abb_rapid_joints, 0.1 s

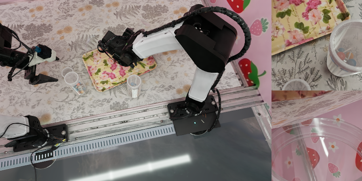R joints 51 100 52 -17 66 -99, 329 -146 113, 81 -45 -37, 56 78 29, 55. L joints 2 83 55 -67 43 102, 220 201 129, -3 -69 -73, -99 12 -7, 85. Camera -146 -33 710, 35 -8 -93, -20 -98 1
T_ROB_R: MoveAbsJ [50.7,99.7,52.0,-17.4,66.2,-98.8], vmax, fine, tool0;
T_ROB_R: g_MoveTo 54.9;
T_ROB_L: MoveAbsJ [2.3,83.4,55.3,-66.6,42.7,102.0], vmax, fine, tool0;
T_ROB_L: g_MoveTo 84.9;

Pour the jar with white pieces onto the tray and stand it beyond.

T_ROB_R: MoveAbsJ [53.6,101.1,52.7,-19.9,77.6,-108.0], vmax, fine, tool0;
T_ROB_R: g_MoveTo 40.3;
T_ROB_L: MoveAbsJ [4.4,74.7,55.9,-80.0,44.0,101.0], vmax, fine, tool0;
T_ROB_L: g_MoveTo 85.0;
